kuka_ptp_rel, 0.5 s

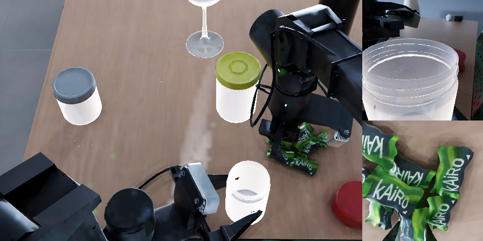R joints 23 145 134 -77 0 131, 457 -106 27, 2 1 -100, -95 30 -1, 21. L joints -37 130 43 86 29 3, 334 -41 43, 43 -90 -3, -90 -43 -2, 63. Camera -1 5 705, 58 6 -81, 4 -100 -5

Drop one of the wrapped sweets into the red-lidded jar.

R: PTP_REL {A1 0.05, A2 0.47, A3 1.01, A4 -0.73, A5 -0.10, A6 0.05}
R: GRIP(14.5)
L: GRIP(22.5)
